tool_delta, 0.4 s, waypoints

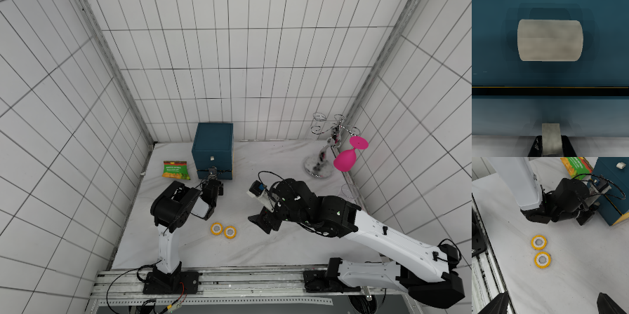R 63 589 276, -66 66 37, 49 0 87, 78. L -116 845 557, 2 39 92, 100 1 -2, 15. Camera 875, -1 76 64, 100 1 0

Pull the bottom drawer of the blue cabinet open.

R500500500501500500501 L471496415497501500494
